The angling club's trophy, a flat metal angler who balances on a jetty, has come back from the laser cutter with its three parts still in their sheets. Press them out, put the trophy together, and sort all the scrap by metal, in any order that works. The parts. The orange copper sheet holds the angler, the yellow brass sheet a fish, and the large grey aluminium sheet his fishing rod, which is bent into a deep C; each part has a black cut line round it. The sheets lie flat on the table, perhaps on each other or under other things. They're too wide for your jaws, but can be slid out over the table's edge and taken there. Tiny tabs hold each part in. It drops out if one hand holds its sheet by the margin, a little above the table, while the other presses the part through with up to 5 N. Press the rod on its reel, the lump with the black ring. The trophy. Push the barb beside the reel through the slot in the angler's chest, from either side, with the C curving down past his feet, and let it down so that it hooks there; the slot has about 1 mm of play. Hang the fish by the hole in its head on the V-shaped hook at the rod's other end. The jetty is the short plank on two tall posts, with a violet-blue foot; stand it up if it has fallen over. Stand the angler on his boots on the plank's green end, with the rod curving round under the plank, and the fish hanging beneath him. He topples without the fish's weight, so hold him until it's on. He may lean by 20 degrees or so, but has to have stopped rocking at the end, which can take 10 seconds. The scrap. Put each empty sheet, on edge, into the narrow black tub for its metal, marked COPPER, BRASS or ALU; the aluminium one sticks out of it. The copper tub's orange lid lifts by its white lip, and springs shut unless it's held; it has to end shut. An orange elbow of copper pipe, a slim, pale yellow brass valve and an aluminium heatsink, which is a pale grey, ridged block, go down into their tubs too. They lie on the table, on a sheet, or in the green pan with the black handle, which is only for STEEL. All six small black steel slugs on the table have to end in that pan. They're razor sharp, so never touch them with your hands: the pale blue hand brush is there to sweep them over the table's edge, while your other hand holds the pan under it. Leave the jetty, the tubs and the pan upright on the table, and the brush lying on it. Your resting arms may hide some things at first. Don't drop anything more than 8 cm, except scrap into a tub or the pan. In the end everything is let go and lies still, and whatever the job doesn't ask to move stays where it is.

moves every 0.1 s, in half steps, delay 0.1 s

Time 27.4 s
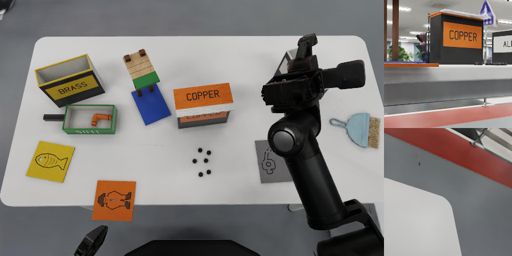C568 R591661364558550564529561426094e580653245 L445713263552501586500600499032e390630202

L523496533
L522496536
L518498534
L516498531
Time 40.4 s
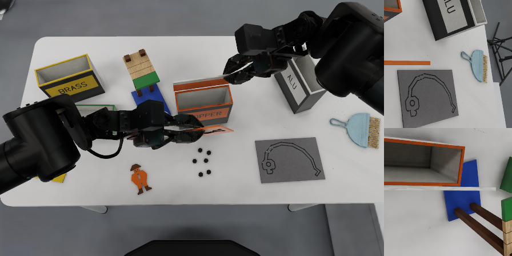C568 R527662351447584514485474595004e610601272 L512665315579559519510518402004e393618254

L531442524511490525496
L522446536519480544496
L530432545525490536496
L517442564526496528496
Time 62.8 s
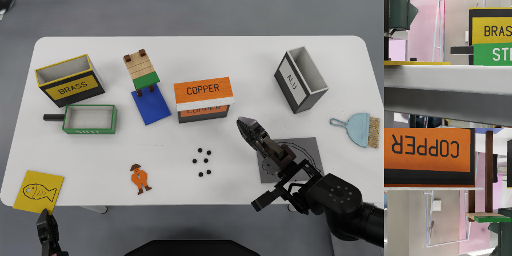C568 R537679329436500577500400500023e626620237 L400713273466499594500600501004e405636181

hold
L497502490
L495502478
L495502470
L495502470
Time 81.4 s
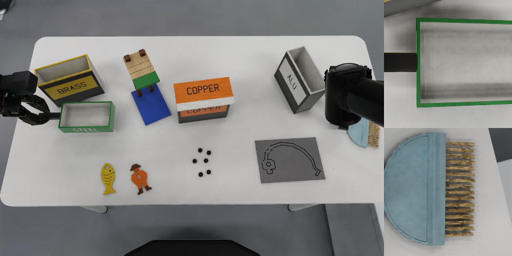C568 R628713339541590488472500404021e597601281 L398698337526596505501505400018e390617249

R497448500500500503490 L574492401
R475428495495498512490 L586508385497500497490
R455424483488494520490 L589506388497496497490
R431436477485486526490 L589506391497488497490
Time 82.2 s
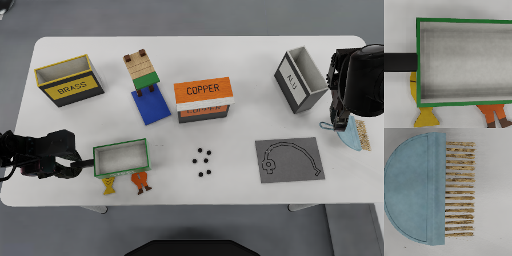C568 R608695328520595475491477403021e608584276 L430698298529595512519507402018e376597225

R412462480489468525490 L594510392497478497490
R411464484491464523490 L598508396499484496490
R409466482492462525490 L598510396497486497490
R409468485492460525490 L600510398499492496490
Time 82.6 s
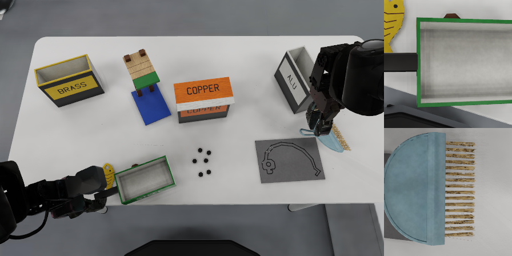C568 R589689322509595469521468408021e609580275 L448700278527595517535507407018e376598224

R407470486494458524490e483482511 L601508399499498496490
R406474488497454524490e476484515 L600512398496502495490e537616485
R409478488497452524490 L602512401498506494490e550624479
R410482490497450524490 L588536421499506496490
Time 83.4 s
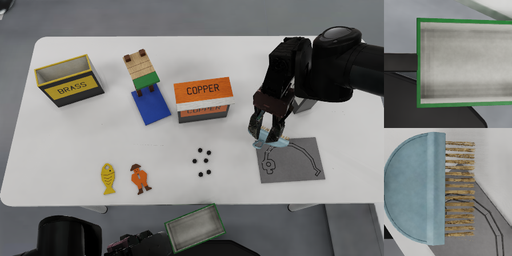C568 R550682313499593462585481452021e598581282 L481716250531593518536506407018e391633220

R409496491498444520490e422512535 L532598491e535538517
R417500492500444516490 L536576512
R417504492500444516490 L543552526
R416510490499444511490 L548522551
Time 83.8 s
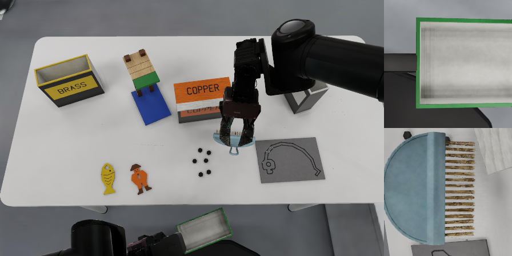C568 R532682309503592460600494493021e582585288 L489734250531594516535505406018e399641224

R416518487501444510490 L546506558
R431520490501454507490 L544496565
R448516494501466504490e415524498 L536496558
R473508502503484503490e453506497 L518500527
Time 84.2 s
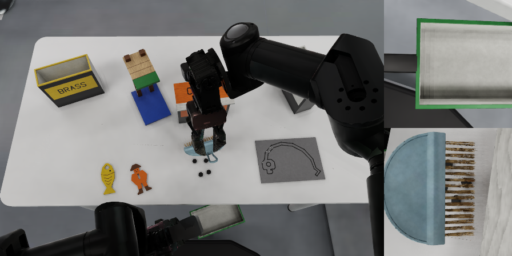C568 R516686305512592462595500531021e563594291 L498736261531594517535505406018e408648230

R494500508 L505498509
R503498510
R501496510
R499496508
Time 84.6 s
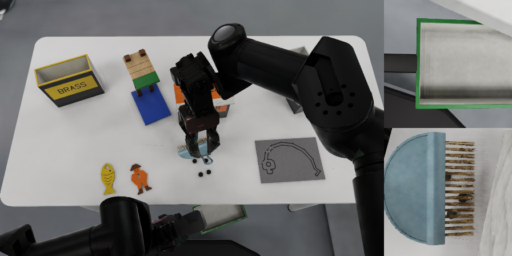C568 R514687305513592463594501535021e558595291 L500736263531594517535505406018e411649232

R500496506
hold
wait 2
R500512500
R500524500
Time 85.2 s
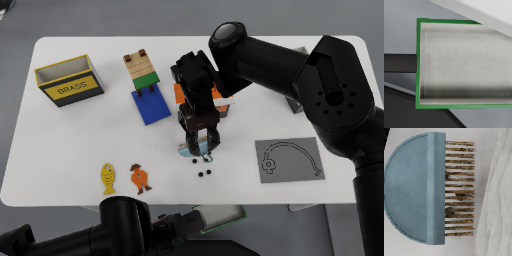C568 R515687306513592464594500535021e558595291 L499736263531594517535505407018e410649232

R499532496
R498534494
R503524479
R509514464
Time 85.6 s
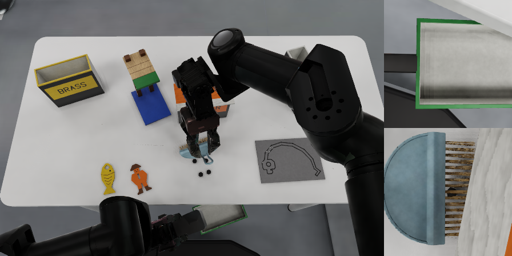C568 R515693305513592464594500534021e558598290 L499736263531594517535505406018e410649232

R515504456
R515500453
R516498450
R516498450
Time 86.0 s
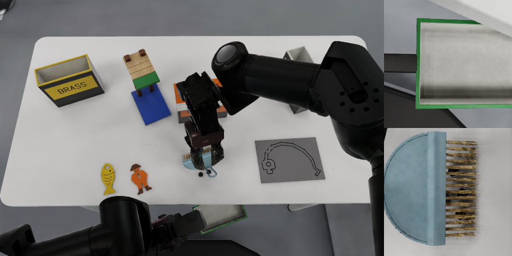C568 R518694297513592464594500534021e567595291 L499736263531594517535505406018e410649232

R517498452
R517500452
R517500452
R518500450
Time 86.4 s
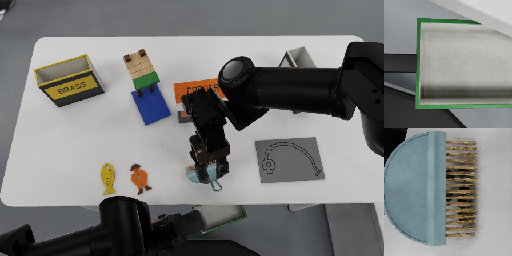C568 R521694288513592464594500534021e575591290 L499736263531594517535505406018e410649232

R518500450
R518500450
R524500454e500454500
R525500455e497458500
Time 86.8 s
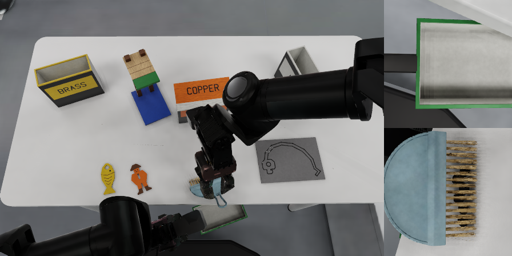C568 R523694278511592463594502534021e578584290 L499736263531594517535505406018e410649232

R525500455e497462497
R524500454e496466498
R524500451e495468497
R525500452e495472497
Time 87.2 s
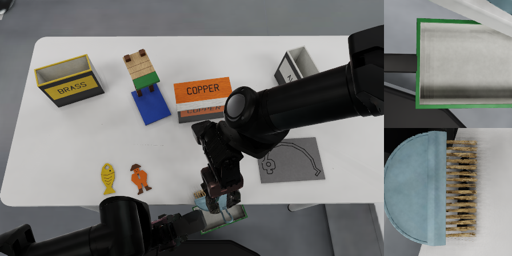C568 R527694269512592464594501534022e575574289 L499736263531594517535505406018e410649232

R524500454e495476497
R524500454e495480497
R521500456e496484495
R520500462e497490497
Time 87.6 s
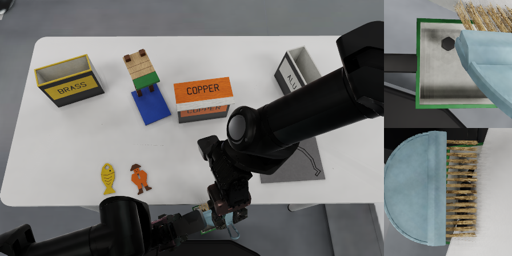C568 R531694260512592464594501534022e572566288 L499736263531594517535505406018e410649232

R510500478e504500499
R506500492e511508501
Re513510502
Re513512502
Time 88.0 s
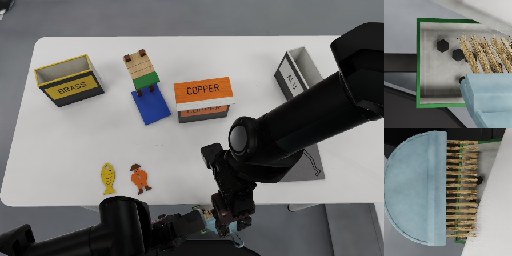C568 R532694256513592464594501535022e570564288 L499736263531594517535505406018e410649232

Re513512502
Re513512502
Re513510502
Re513510502
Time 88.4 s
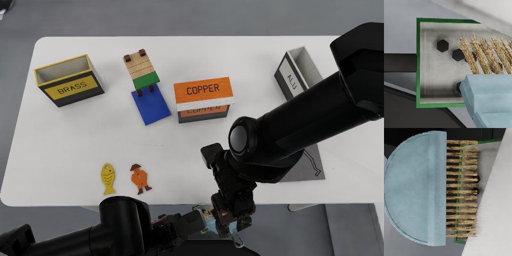C568 R532694256513592464594501535022e570564288 L499736263531594517535505406018e410649232

Re513510502
Re513510502
Re513510502
Re513510502
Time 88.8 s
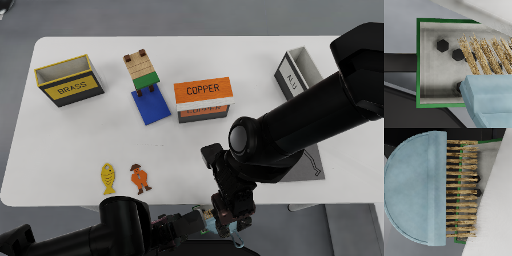C568 R532694256513592464594501535022e570563288 L499736263531594517535505406018e410648231

R501476502500502497490 L486500483
R503454503 L470500465
R523458530510518481490 L455502446
R544472555517536465490e525480489 L454500437
R558490569521544459490e527498495 L451480442
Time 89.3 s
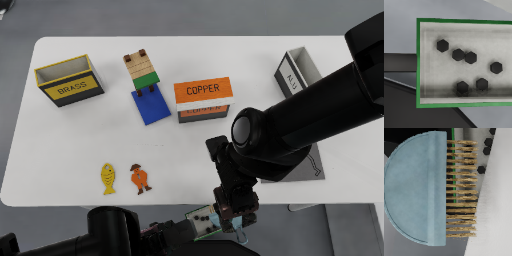C568 R536687260520592466596488524021e571558286 L493735256531594517535505407018e403645227

R555502566521548459490 L453458451
R564508569522550458490 L464428476
R569510575522550458490e514524507 L471406493
R573512574523552459490e529538510 L474398506
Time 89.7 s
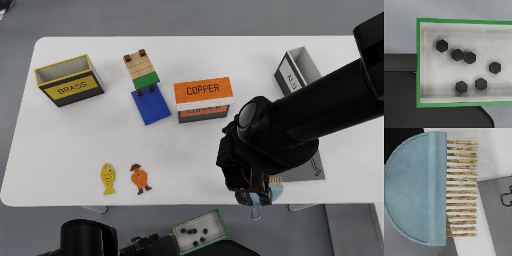C568 R550687275537588471589457486021e572558286 L483725248530594516535504406018e393636222

R565518565521556466490 L471398509
R570520564523556468490 L457414533503498500490
R578524568525558468490 L445432559e456426532
R580526564524558472490e528550508 L429464589503496503490e451406538
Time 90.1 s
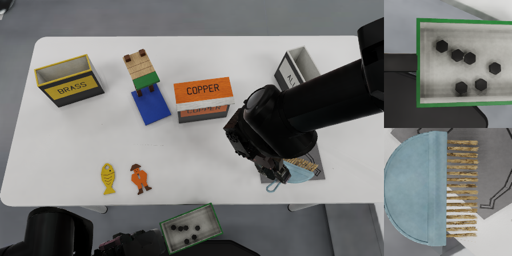C568 R565691290547582468561444444021e575565287 L476706251531594515535503406018e387627222

R581526562525558474490e536556506 L422488613504496505490
R580530558526562478490 L412500619504496505490
R576528556529562481490 L411500609501500504490
R583528558531562484490 L406500606500504506490
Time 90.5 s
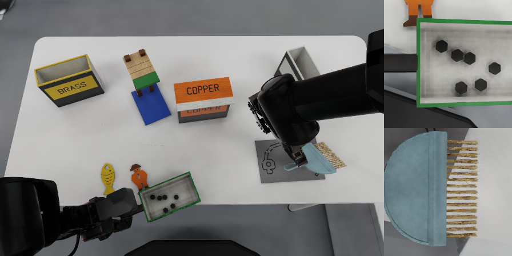C568 R582696303547580463519450416021e580575288 L461703272530594516536504407018e379610227

R583526555530562485490 L407500604501506504490
R585524554531562487490 L405502604501508504490
R585524554533560490490 L404502600500510506490
R587520550535562492490 L402502598501512504490
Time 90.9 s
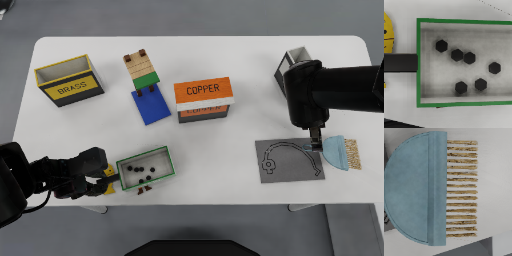C568 R600701315539584463474472408021e586584287 L442702293529595513529505404018e377603228

R587518547535562494490 L402502598500516503490
R579516541531556497490 L398502596498518504490
R571516534529550497490 L397500598501516504490
R545524522520532499490 L395498596501516504490
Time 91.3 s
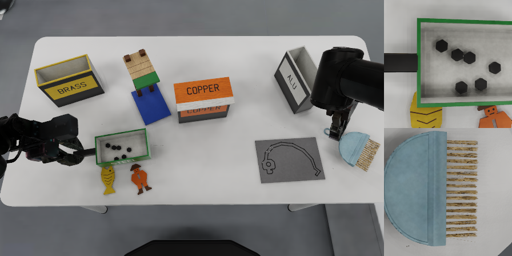C568 R618704325529591470437495423021e592592285 L423702313529595509515505401018e379606233

R523534509510518499490 L393496593501516504490
R507538502503508500490 L398494586501512504490
R500536500 L401494578501508504490
R499522498500502503525 L434510553
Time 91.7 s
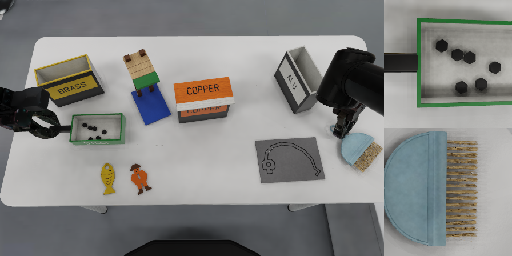C568 R623710328527593474428501431021e591600284 L403701330527596505501505400018e385613243

R499508498500502503525 L459526529
R500500500500500500520 L484536509
R499502498500500500508 L491536502498500501490
L496522501498502501517
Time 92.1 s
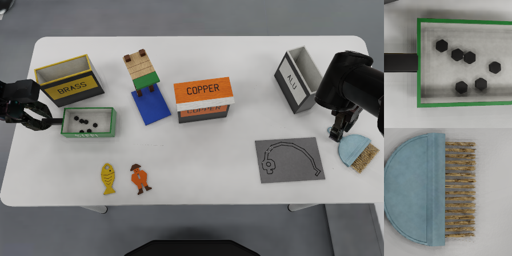C568 R623712328526593473428500431044e590602284 L397705336526596506501506400018e390616251

L497508500500500500517
L497502500500500500514
L497504497500500500506
L497504497
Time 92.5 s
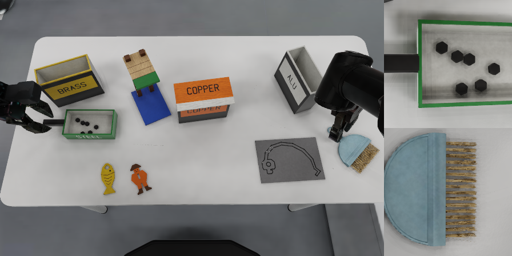C568 R623712328526593474428500431045e590602284 L396707336527596506500506400033e391617253

L499504498
L500504497
L500502497
hold
hold
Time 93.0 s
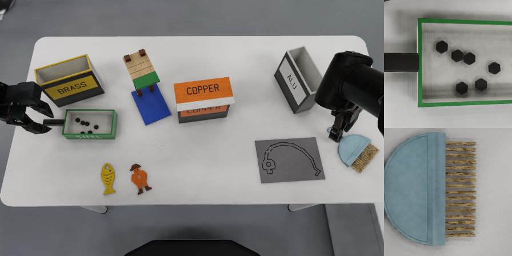C568 R623712327526593473428500431045e591601284 L396707336526596505500506400034e391617252

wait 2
R495476504 L494476500
R492452509 L490450498
R483442517511516507510 L488436502
R476446515520530514510 L494434505
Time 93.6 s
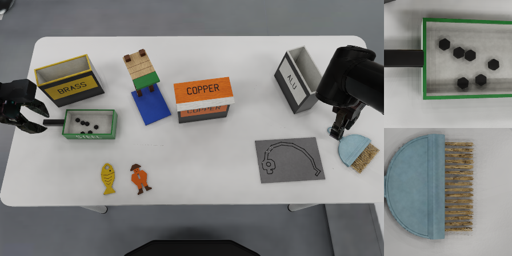C568 R621707328524593474426500433046e593597283 L395702335526596505500505400034e389615251

R469472513529544522507 L498462504
R464498510533554527500 L500484506
R461508504530560530500 L503496503
R461508504527560529500 L501496502
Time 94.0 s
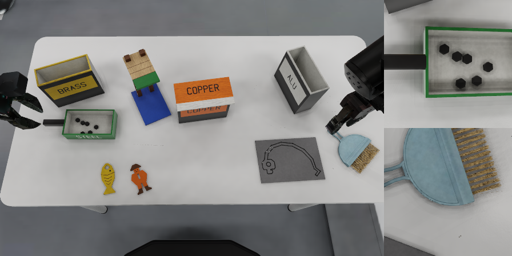C568 R616703330503599489407499463054e607592276 L394695335526596505500505400034e387612249

R461504507523562530500 L501496502
R464502507520564530500 L503496503
R468504506515564527500
R470506502508564525500
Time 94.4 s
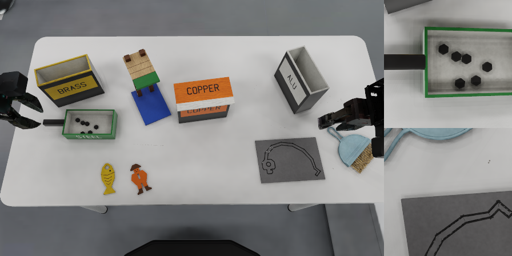C568 R607704331481598510402481508054e620596263 L394695335526596505500505400034e387612249

R470506502502566524500
R474508501498566523500
R476508499494566521500
R473508499491564523500
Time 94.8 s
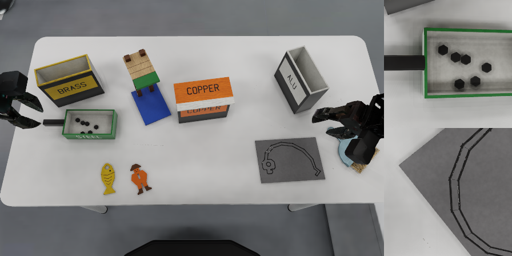C568 R602704333473593524423464553054e628599251 L394695336526596505500506400034e387612249

R473508499488564523500e513516463
R476508499485564523500e510516468
R472506500485564523500
R474506501484564521500
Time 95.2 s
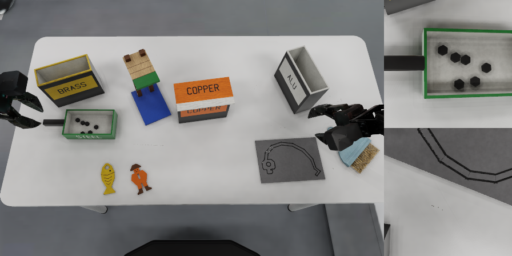C568 R597705334471591530466461585054e631601244 L394695336526596505500506400034e387612249

R470506499482562523500
R473506502483562520500
R474504503483564520500
R467502501483564520500
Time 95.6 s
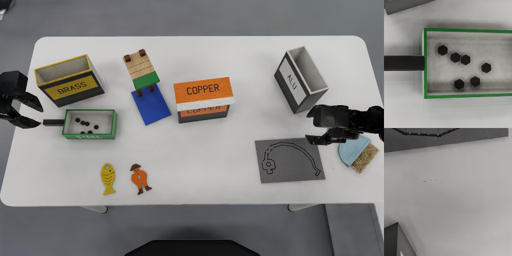C568 R593707335472590532517472594054e631602243 L394695336526596505500506400034e387612249

R472504498482564515500
R469502497482564513500
R469500497482564510500
R469498497481564508500e472540529
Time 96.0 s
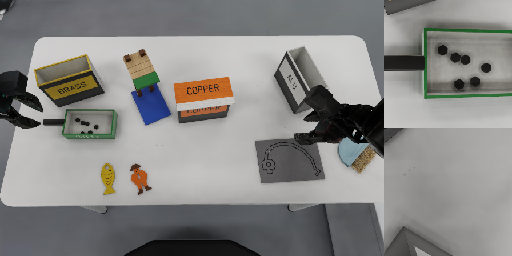C568 R588708333478592532564489576054e628605247 L394695336526596505500506400034e387612249

R471500493477564504500e462550535
R471502490476566502500
R473502489475564498500
R477504485472562495500
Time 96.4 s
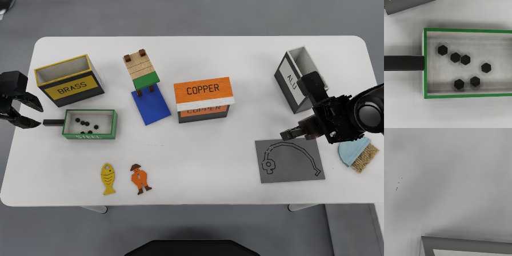C568 R582709331491597523593500538054e621614254 L394695336526596505500506400034e387612249

R480506488478546495500
R487508488483532496500
R496504495493516498500
hold
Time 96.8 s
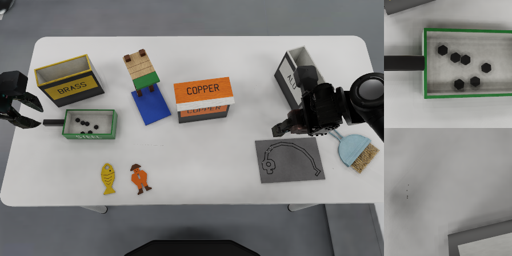C568 R579709328499599511600500509054e613620260 L394695336526596505500506400034e387612249

hold
hold
R501508502
R501512504
R500512503
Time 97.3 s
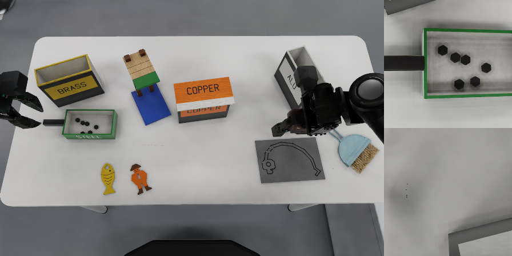C568 R579710328500599511600500508054e613620260 L394695336526596505500506400034e387612249

R500512503499502498500
R500514503
R498512501
R500510503
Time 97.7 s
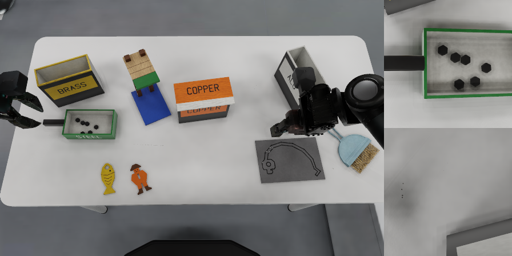C568 R579713329500599510600499506054e611621261 L394695336526596505500506400034e387612249

R498512501
R500514500
R500516500
R499516498
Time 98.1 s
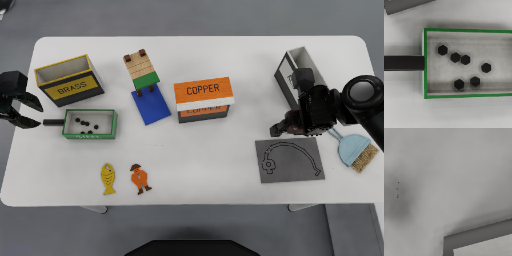C568 R579715330500599511600499506054e611622261 L394695336526596505500506400034e387612249

R497516497
R500500500
R500500500
R500506500
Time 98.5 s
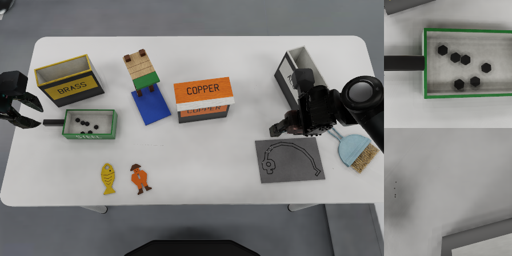C568 R579715330500599511600500506055e610622261 L394695336526596505500506400034e387612249

R498500501
hold
hold
R500502484
R500504472501498502500
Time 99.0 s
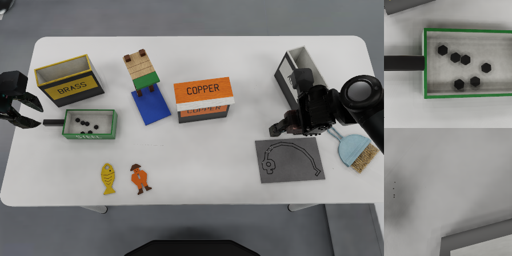C568 R579715330500599511600499506055e610622261 L394695336526596505500506400034e387612249

R502506459
R504506449
R501506436
R502506428
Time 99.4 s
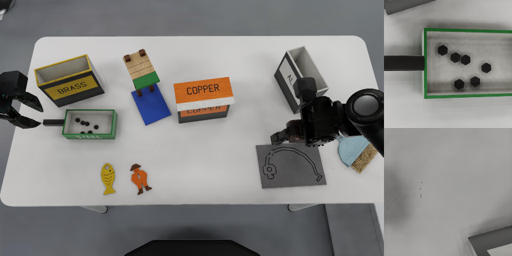C568 R579715322499599512600500506055e616622254 L394695336526596505500506400034e387612249

R503506426
R505506425
R504506431
R501506436
